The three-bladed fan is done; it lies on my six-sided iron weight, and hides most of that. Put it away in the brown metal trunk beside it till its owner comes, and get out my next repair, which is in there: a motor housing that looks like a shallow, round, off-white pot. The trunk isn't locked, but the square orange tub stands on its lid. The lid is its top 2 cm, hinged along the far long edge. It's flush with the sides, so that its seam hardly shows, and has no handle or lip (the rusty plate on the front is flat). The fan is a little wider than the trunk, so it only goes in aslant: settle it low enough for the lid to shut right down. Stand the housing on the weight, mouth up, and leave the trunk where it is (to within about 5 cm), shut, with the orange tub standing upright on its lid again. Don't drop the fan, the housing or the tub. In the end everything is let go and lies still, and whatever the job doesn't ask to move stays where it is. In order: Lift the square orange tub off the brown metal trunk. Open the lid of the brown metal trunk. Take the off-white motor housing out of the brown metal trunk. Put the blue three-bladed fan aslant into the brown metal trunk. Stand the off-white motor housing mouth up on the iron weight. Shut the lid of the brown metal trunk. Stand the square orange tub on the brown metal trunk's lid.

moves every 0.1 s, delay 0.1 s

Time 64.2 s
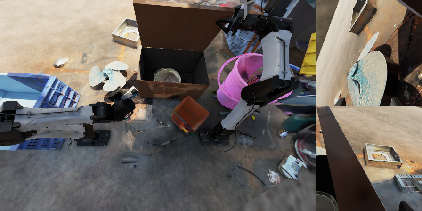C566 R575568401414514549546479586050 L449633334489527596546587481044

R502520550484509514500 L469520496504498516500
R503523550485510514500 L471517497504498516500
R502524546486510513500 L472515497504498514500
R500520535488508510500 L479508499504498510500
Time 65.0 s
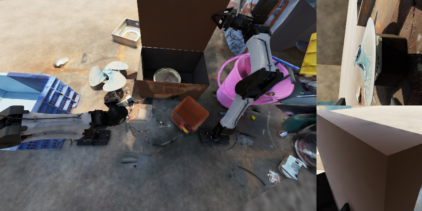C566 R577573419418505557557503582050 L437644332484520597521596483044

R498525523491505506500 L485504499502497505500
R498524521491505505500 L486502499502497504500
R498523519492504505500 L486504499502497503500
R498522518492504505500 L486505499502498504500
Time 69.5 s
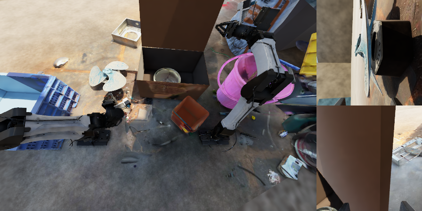C566 R587586414428522566570521568052 L431646331480517597513598486044

R482549470474510485500
R484548470475511484500
R485545469476511484500
R485541469477511483500
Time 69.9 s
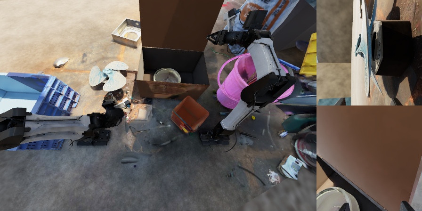C566 R579600407437546563577527557052 L431646331480517597513598486044

R485540469478511483500
R486541470478512483500
R487540470479513483500
R488539470479514483500
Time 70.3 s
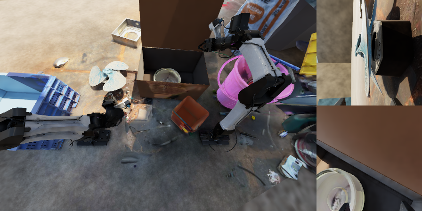C566 R571610401448564557584525548052 L431646331480517597513598486044

R496529476484512487500
R496530477484513488500
R494534478484514487500
R496531481486512489500
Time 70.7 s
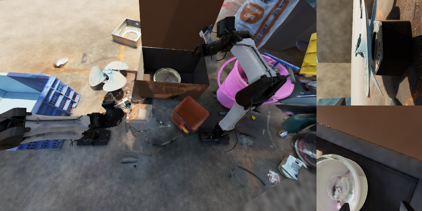C566 R565617395462577551590520538052 L431646331480517597513598486044

R490536480485511488500
R490542480483513487500
R493540483484513488500
R489539481485513488500
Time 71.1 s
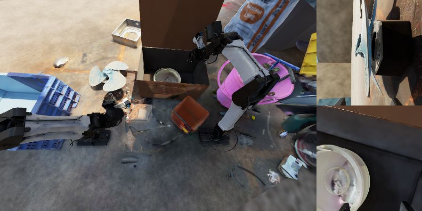C566 R559626390473585544595516528052 L431646331480517597513598486044

R491533481487513488500
R491529482488513488500
R497521486491510490500
R501519487492509491500
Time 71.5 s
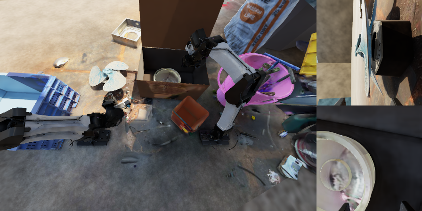C566 R552635385484592536598510518052 L431646331480517597513598486044

R503517487492509492500
R501517488493508492500
R498517487493506492500
R500516487493506492500
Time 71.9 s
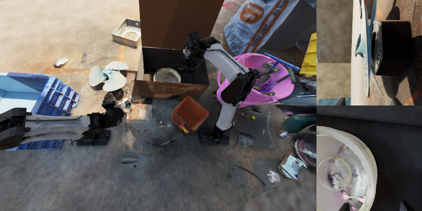C566 R550640383490594531599506511052 L431646331480517597513598486044

R503513489494505493500
R504511490494505493500
R504511490495504493500
R503512490495504493500
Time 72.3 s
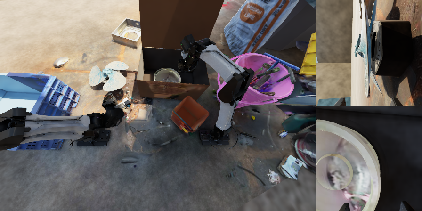C566 R548642382493596529600505507052 L431646331480517597513598486044

R503511490495503494500
R505509491495503494500
R507507493496502494500
R507505493497502494500
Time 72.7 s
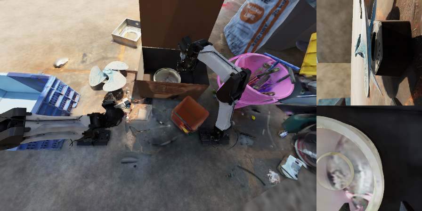C566 R547644381495596527600504505052 L431646331480517597513598486044

R507505493497501495500
R507505493497501495500
R507505493497501495500
R507505493497501495500
R507505493497501495500
R507505493497501495500
R507505493497501495500
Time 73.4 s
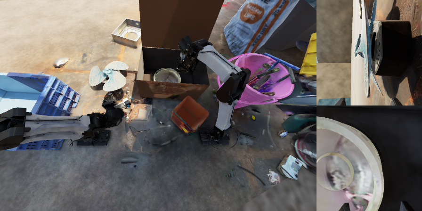C566 R547644381495596527600503505052 L431646331480517597513598486044

R506505494497500495500
R505504495498500496500
R503503497
R502502499
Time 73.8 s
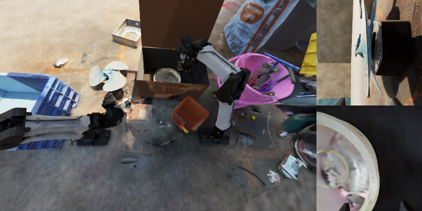C566 R549644379499597525600500504052 L431646331480517597513598486044

R501502499
R501502499
R501502499
R501502499
R501502499
R501502499
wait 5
R500508499 L499501505
R500514499 L498503511
R499519499 L498503515
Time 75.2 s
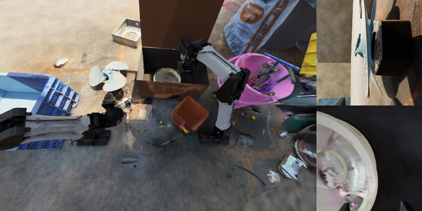C566 R549646379501597524600498504052 L430647332479517596514598486044

R498518502 L502502517
R496524504503500502500 L503501525501503499500
R496531505503500503500 L502501532502504498500
R495531506504500503500 L503501533502504498500
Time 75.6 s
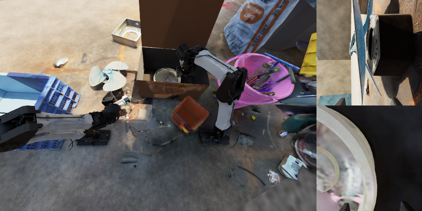C566 R550655377503598521600496504052 L427650338476519595512598484044

R493524509505500504500 L507496532504506497500
R492520511506500504500 L510492531505507495500
R493512510506500504492 L511489522505506496492
R494507507504500503492 L513487514505506496492
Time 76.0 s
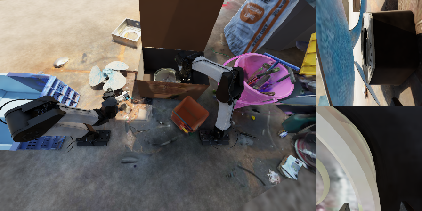C566 R550666377502598522600497504048 L424654347475521595510598482041

R495501507503500503500 L514486509505505496500
R496498506503500502500 L511489507504503497500
R497499504 L510490506503503497500
R497499503 L508491505503502498500
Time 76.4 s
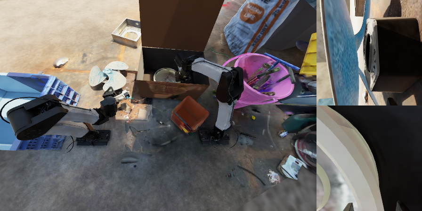C566 R550666378501597523600498504044 L426653348478519596512598483036

R497499503502500502460 L508491505503502498464
R498499503502500502460 L507490505503502498464
R498499502501500502477 L507489505503502498486
R500500500500500501489 L507488504503501497500
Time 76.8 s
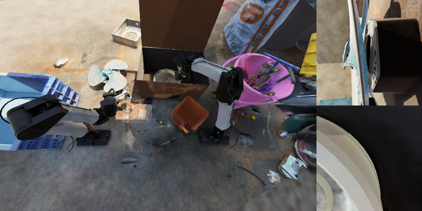C566 R549666378501597525600498504012 L426652348479519596510598483002

R500499501500500501489 L507487505503501495500
R500499501500500501489 L507486505504501494500
R500492501 L508476505505501494499
R499484502500500502490 L508467504507501494499
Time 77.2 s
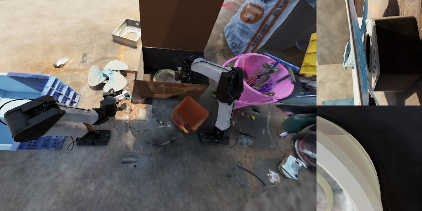C566 R549666378501597525600498504012 L426652348479520596507598481002

R498471503501500503490 L508450504509501494499
R497458504502500504490 L507435504511500494499
R496446505503500505490 L506421505513499494499
R493437509505500507490 L505414504515498495499
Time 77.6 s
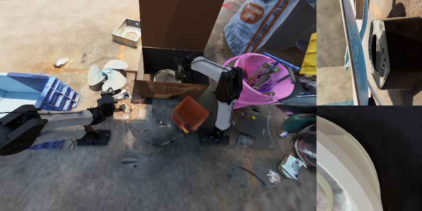C566 R550664377505598521600494504012 L426645347481520596508598481002

R487431513508500510490 L504414503514498497499
R485428515509500512490 L502416501513497498499
R486430513509500512490 L499415500513496498499
R488432511508500512490 L497412499514496497499
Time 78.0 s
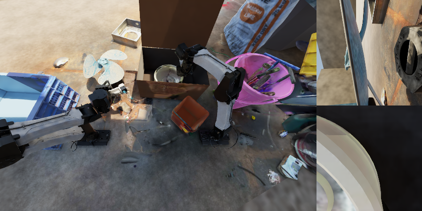C566 R550650379505597523600494504012 L428628347483515597507599486002

R490448507506500511490 L497428499514496495499
R491461505505500510490 L496444499512496494499
R491472503505500510490 L497459499511496494499
R490476504505500510490 L498463499510497493499
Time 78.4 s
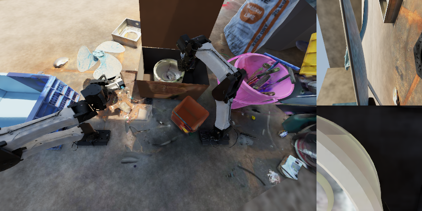C566 R550642379505597523600494504012 L427618347482512598503599488002

R488475507507500511490 L498460499512497491499
R487473509508500512490 L499459500512497490499
R487473510508500512490 L499458500513497490499
R487473510508500512490 L499458500513497490499
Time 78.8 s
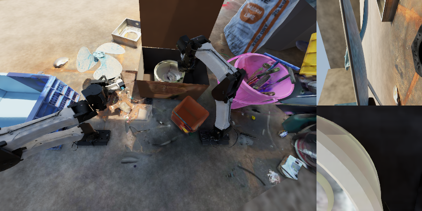C566 R550642379506597522600493504012 L427618347482513598501599487002

R487473510508500512490 L499458500513497490499
R487473510508500512490 L499458500513497489499
R487473510508500512490 L499458500513497489499
R487474510508500511490 L499458500513497489499
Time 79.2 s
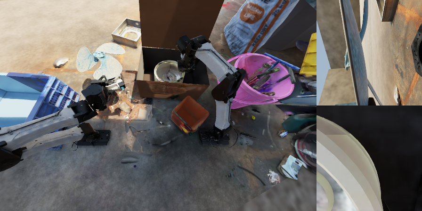C566 R550642379505598522600494504012 L427618347482513598501599487002

R487475509508500510490 L499458500513497489499
R491478507507500508490 L499458500513497489499
R494482505506500506490 L499458500513497489499
R496483503505500505490 L499458500513497489499
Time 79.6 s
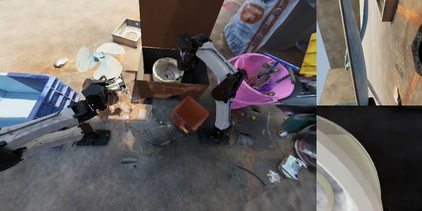C566 R547640380500597524600498505012 L427618347482513598501599487002

R496483503505500505490 L499458500513497489499
R496483503505500505490 L499460500512497489499
R496483503505500505490 L499465500512497490499
R496483503505500505490 L498474500509498491499
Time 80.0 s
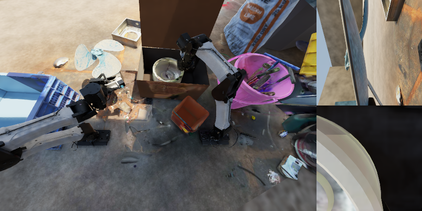C566 R547640380500597524600498505012 L427613347480509598504600491002

R496484503505500505490 L499483500507499493499
R497484502504500504490 L501486500506501494499
R498487501504501503490 L501486500506501494499
R500491501502501502490 L502486500506501494499
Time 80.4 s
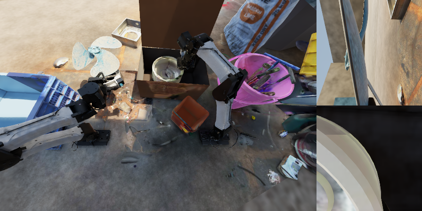C566 R546637381497596527600501505012 L427611347479507597505600494002

R500493501 L502486501506501494499
R500494501 L502486501506501494499
R500494501 L502487501505501494499
R500494501 L502487501505501494499
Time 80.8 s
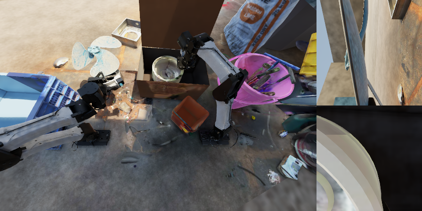C566 R546637381497596527600501505012 L426611347478507597506600494002

R500494501 L502487501505501494499
R500483502505501503490 L502487501505502495499
R499472502508501505490 L502487501505502495499
R499452503514501508490 L502487501505502495499
R499437504518501511490 L503487501505502494499
R498428505521501512490 L503488501505502495499
R497426507522501513490 L503488501505502495499
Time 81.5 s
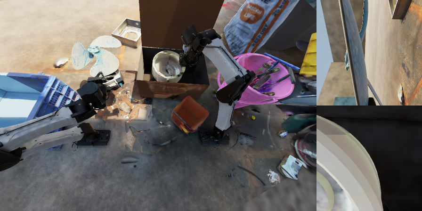C566 R547624380491592538600508506012 L426611347478507597506600495002

R494428503521501514490 L503489501505502495499
R491431498520502515490 L503489501505502495499
R487446485513502516490 L503490501504501495499
R483458476507503517490 L502490501504501495499
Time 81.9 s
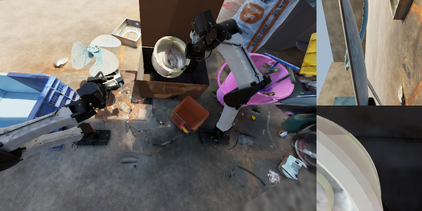C566 R548608378483585550599515507012 L426610347478506597507600495002

R477469468502503518490 L502491501504501496499
R480483478500503514490 L502491501504501496499
R480493477497502512490 L502491501504502496499
R482498476496503511490 L502491501504502496499
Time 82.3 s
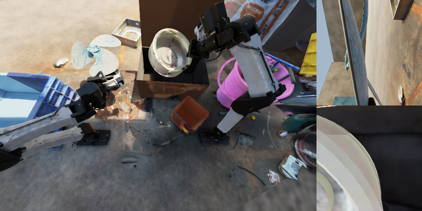C566 R544597367472581552596527508012 L426610347478506597507600496002

R481499469495503511490 L503491501504502496499
R482495477497502511490 L503492501504502496499
R480492475498500511490 L503492501504502496499
R479492474498500511490 L503492501503501496499
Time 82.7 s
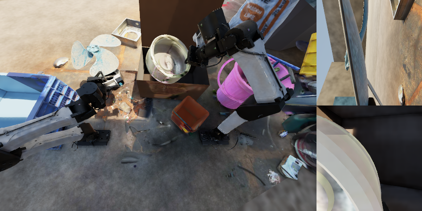C566 R541598356468583545594532507012 L426610347478505597507600496002

R478496469497500510490 L503492501503502496499
R479497478498499509490 L502492501503501496499
R479500477498498508490 L502493501503501496499
R479502476498498507490 L503493501503502496499
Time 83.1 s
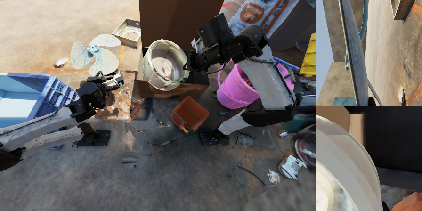C566 R537598345463584540592537509012 L426610347478505597507600496002

R477504471498497506490 L503493501503502496499
R478501480499498506490 L503493501503502496499
R478502480500497506490 L502493501503501496499
R479504479499497505490 L502493501503501496499
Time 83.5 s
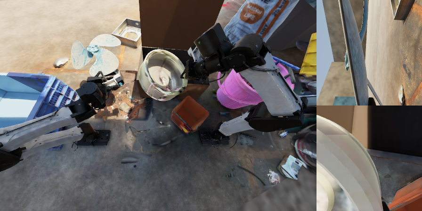C566 R533600332459585533591539513012 L426610347478505597507600496002

R478508473499496504490 L503493501503501496499
R478505481500497505490 L502493501503501496499
R478507481501496504490 L502493501503501496499
R477509481501496503490 L503493501503502496499
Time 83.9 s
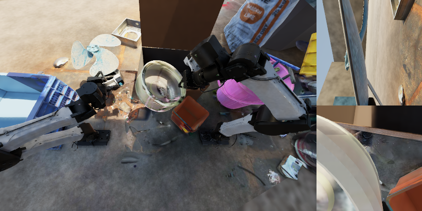C566 R530603321458587526591538518012 L426610347478505597507600496001

R474512476501494502490 L502493501503501496499
R475509483502495503490 L502493501503501496499
R475512484502495503490 L503493501503502496499
R474514484503496502490 L502493501503501496499
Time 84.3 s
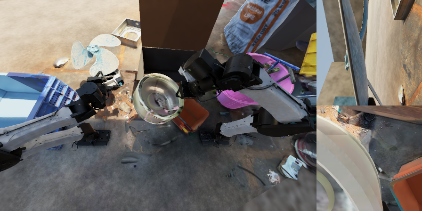C566 R527608311460590519590535526012 L426610347478505597507600496001

R472518479503495501490 L502493501503501496499
R474513485503496502490 L503493501503501496499
R473518487503496501490 L503493501503501496499
R472522489504497499490 L502493501503501496499
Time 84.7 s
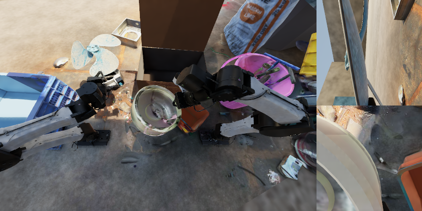C566 R524612303461591515589532533012 L426610347478505597507600496001

R469530485504496497490 L502493501503501496500
R471526489504497498490 L502493501503501496499
R470534491504498495490 L503493501503501496499
R469538494505499494490 L503493501503501496499
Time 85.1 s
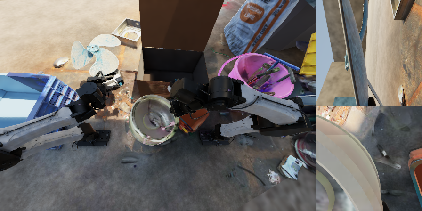C566 R521618296464592513587529540012 L426610347478505597507600496001

R467544492506499493490 L502493501503501496499
R471537494505500494490 L502494501502501497499
R473540496506501494490 L502495501502501497499
R474541499507502493490 L502495501502501497500
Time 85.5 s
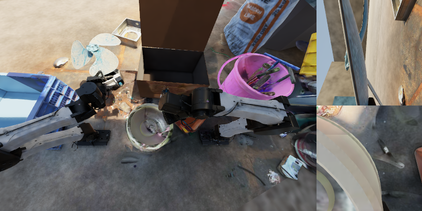C566 R515628290472595512588520544012 L426609347478505598508600497001

R472548499508502492490 L502496501502501497499
R476542501507502493490 L502496501502501498500
R479544502507502492490 L502496501502501497499
R481545504508503492490 L502496501502501498499
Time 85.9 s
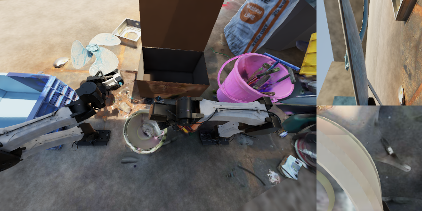C566 R510638288479597514588512545012 L426609347478504598508600497001

R479551505510504491490 L502497501502501498499
R483543505509503492490 L502497501502501498499
R486544506508503493490 L502497501
R489540507508503495490 L502498501
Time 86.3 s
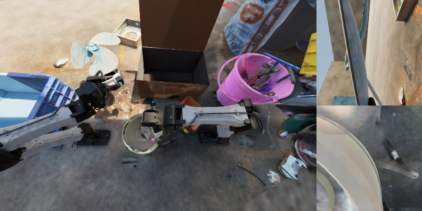C566 R506648287486598516589505545012 L427608347478504598509600498001

R490537508508503496490 L502498501
R494541507508502495490 L502498501
R498541507507502495490 L502499501
R501538507507501495490 L502498501
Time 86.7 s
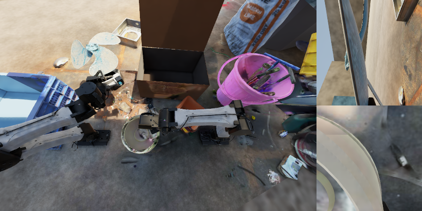C566 R503655287487598518590504544012 L427608347478504598509600498001

R501531508507501495490 L502498501
R500527508507501496490 L502499501
R500526508507501497490 L502499501
R501527508507501496490 L502499501
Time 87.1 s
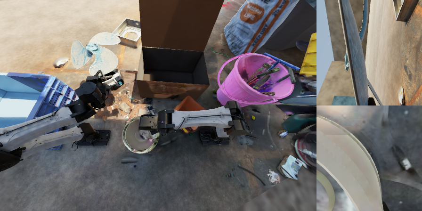C566 R503660287487598518590504544012 L427608347479504598509600498001

R503528508507501495490 L502499501
R503528508507501495490 L502499501
R504528508507501495490 L502499500
R504526508507501495490 L502500500
